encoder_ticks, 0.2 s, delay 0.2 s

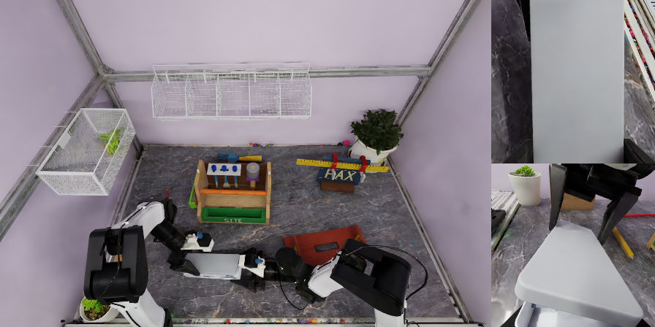R joints 57 114 33 65 -26 -9, 183 103 60, 13 96 -25, 99 -12 7, 67. L joints 4 101 59 -75 36 111, 203 219 64, -33 -61 -72, -94 23 24, 67. Camera -60 60 872, 64 1 -77, 0 -100 -2
2694,3340,2418,2789,1758,1944,67,2094,3193,2714,1197,2453,3311,67

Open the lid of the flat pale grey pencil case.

2695,3340,2416,2792,1761,1945,50,2093,3195,2711,1193,2451,3308,50
